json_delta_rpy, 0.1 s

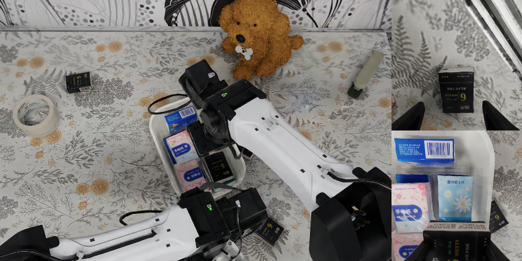R 382 -64 95, 23 5 -97, 40 -91 5, 56. L 154 -65 45, -9 -12 -99, -77 64 -1, 70. Camera 52 -39 808, 44 2 -90, 2 -100 -1

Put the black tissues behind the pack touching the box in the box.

{"right": {"position": {"x": 0.5, "y": 0.3, "z": -0.9}, "grip": 0.45}, "left": {"position": {"x": 0.0, "y": -0.1, "z": 0.4}, "grip": 0.79}}
